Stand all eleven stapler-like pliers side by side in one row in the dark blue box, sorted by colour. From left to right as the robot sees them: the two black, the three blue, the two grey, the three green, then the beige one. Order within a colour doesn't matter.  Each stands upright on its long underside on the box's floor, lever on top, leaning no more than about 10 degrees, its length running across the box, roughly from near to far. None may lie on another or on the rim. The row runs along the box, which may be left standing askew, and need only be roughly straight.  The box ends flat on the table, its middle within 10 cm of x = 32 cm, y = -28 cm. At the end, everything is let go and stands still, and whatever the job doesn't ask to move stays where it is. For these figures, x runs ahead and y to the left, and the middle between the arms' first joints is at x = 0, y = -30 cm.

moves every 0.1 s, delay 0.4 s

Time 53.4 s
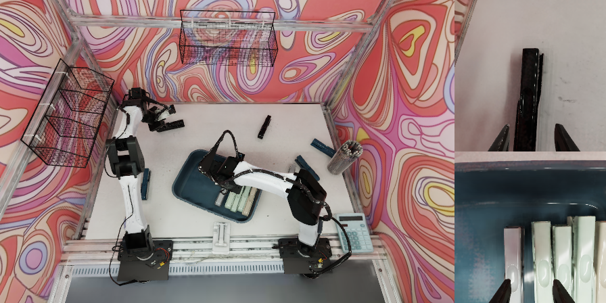C558 R514726349512594533592502461036 L433732428540584537535524409043

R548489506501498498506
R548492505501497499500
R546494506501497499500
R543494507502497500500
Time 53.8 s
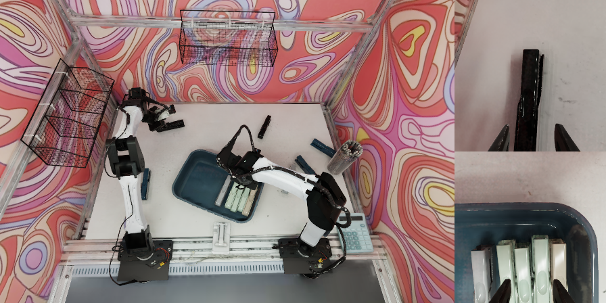C558 R529721351515594532591500459038 L433732429541583537535524409043

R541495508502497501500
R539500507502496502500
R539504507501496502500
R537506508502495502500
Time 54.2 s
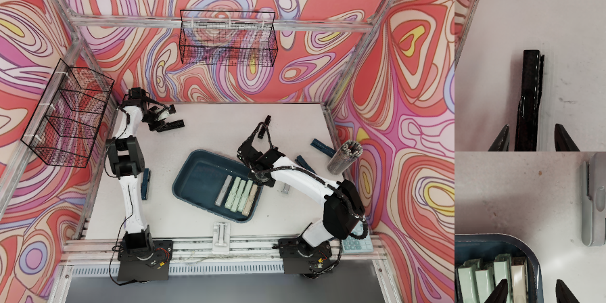C558 R546720353518593531590497457042 L433732429541583538535524409043

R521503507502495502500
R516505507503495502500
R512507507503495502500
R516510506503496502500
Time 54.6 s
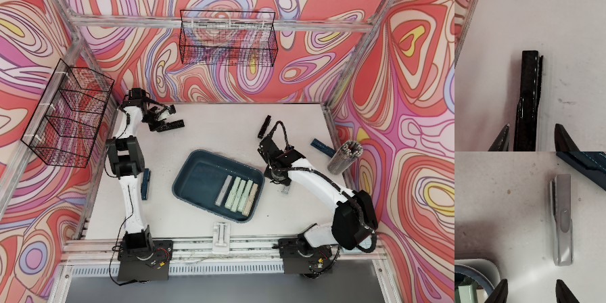C558 R562721355519594530590496456042 L433732429541583537534524409043

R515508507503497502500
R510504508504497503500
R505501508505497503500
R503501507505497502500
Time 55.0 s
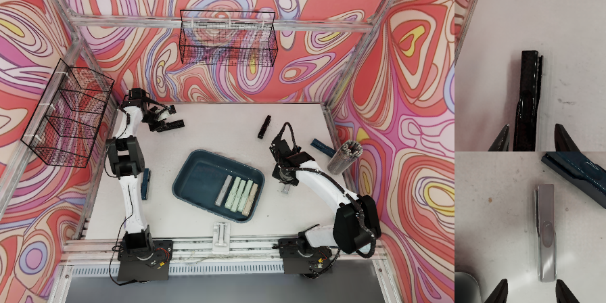C558 R569725356518594529590496457042 L433732429541583537534524409043

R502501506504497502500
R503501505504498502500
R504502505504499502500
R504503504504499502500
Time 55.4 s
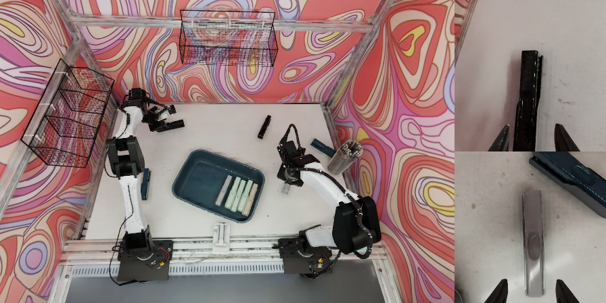C558 R574728357518594529590496458042 L433732429541583537534524409043

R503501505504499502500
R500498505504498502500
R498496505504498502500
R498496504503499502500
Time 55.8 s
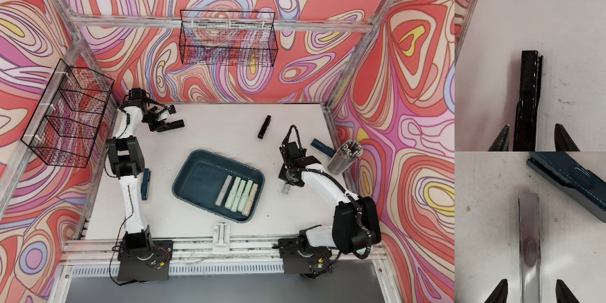C558 R576730357518594529591496458042 L433732429541583537534524409043

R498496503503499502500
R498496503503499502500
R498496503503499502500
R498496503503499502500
